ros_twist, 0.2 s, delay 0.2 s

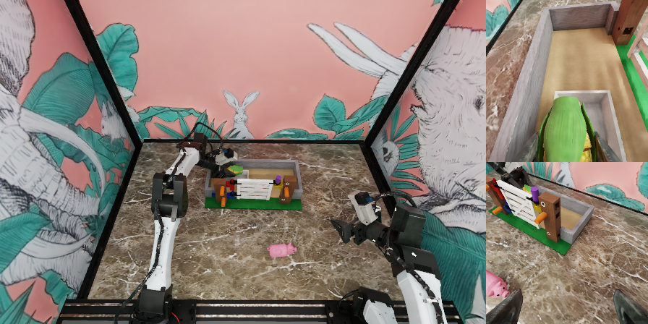R 246 -261 199, 74 44 -51, 52 -86 1, 91. L 525 101 62, 5 -86 -51, -100 -1 -7, 50. Camera -106 61 884, 64 0 -77, 1 -100 1

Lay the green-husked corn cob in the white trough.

right_twist: {linear: {x: 0.000, y: 0.000, z: 0.000}, angular: {x: 0.00, y: 0.00, z: 0.00}}
right_gripper: {position: 0.091}
left_twist: {linear: {x: 0.000, y: 0.000, z: 0.001}, angular: {x: 0.00, y: -0.02, z: 0.00}}
left_gripper: {position: 0.010}
